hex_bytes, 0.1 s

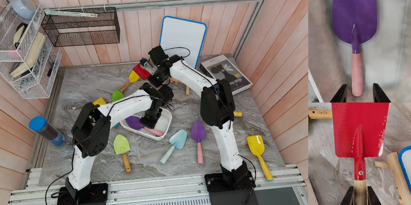R -16 719 606, -29 87 40, 64 -14 75, 16. L -36 773 387, -7 100 6, 45 -2 89, 35. Camera 846, -2 84 55, 100 2 0

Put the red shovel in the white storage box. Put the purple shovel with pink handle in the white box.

800800800800800800FFF8607FB7AA7A28338829CB
